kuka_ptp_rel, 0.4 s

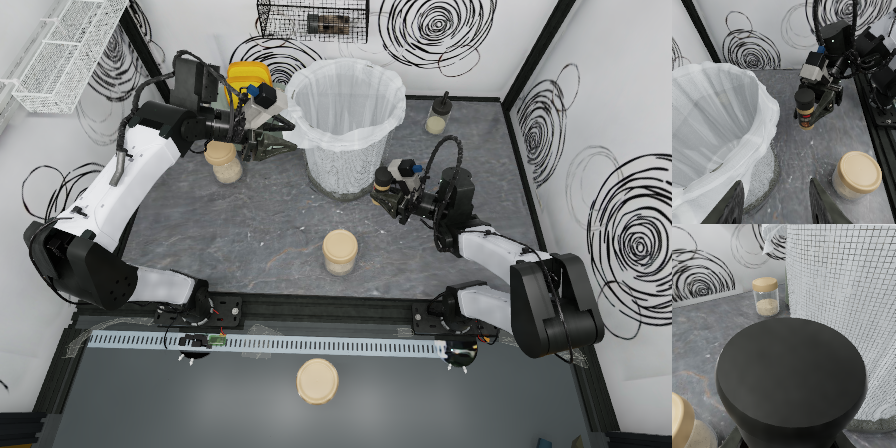R joints 14 64 18 28 -46 -12, 261 -115 171, 46 86 -23, 87 -48 -4, 38. L joints -18 75 75 -42 53 43, 271 77 334, 18 -90 -40, -98 -15 -11, 46. Camera -199 -24 863, 47 1 -88, 3 -100 1

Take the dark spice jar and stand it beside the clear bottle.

R: PTP_REL {A1 -12.00, A2 17.13, A3 3.82, A4 13.62, A5 4.82, A6 1.46}
R: GRIP(27.3)
L: PTP_REL {A1 13.07, A2 15.79, A3 18.27, A4 -10.70, A5 3.04, A6 12.78}
L: GRIP(45.9)
